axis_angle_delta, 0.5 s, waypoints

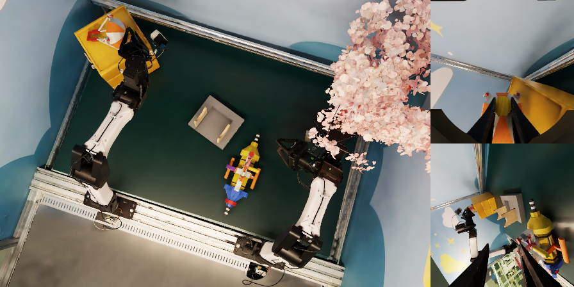R 388 -237 187, 29 85 -45, -42 -31 -85, 48. L 578 351 297, 86 50 -12, 9 -37 -93, 26. Camera 173 -67 1404, 12 4 -99, 30 -95 0

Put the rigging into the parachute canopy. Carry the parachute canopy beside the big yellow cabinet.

right rotation: -0.24 -0.86 0.45 0.1; gripper: 4.8
left position: 0.0 -0.2 0.0; rotation: 0.64 -0.75 -0.16 0.3; gripper: 0.0
